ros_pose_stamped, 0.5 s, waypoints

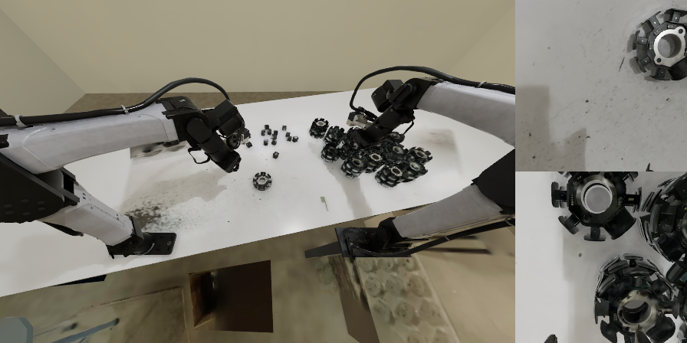R 321 -379 144, 14 6 -99, 31 -95 -1, 43. L 240 101 153, 22 -17 -96, -65 -76 -1, 47. Camera -61 1 573, 54 1 -84, 0 -100 -1
right_pose: {position: {x: 0.3215, y: -0.3789, z: 0.1435}, orientation: {x: -0.985, y: -0.157, z: -0.075, w: 0.019}}
right_gripper: {position: 0.0430}
left_pose: {position: {x: 0.2398, y: 0.1015, z: 0.1532}, orientation: {x: 0.929, y: -0.342, z: 0.132, w: 0.044}}
left_gripper: {position: 0.0467}

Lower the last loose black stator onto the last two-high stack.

right_pose: {position: {x: 0.2945, y: -0.2604, z: 0.1342}, orientation: {x: -0.966, y: -0.247, z: -0.077, w: 0.021}}
right_gripper: {position: 0.0423}
left_pose: {position: {x: 0.2526, y: 0.2296, z: 0.1812}, orientation: {x: 0.955, y: -0.238, z: 0.171, w: 0.041}}
left_gripper: {position: 0.0470}
